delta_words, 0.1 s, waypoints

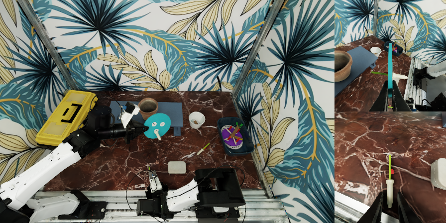R -46 868 225, -25 67 70, 94 0 34, 30. L -79 573 369, 88 33 34, 44 -30 -85, 6. Camera 882, 2 78 62, 100 -2 0

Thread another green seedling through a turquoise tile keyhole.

R right 0 tipaway 0 close 30 L down 1 tipaway 0 close 6
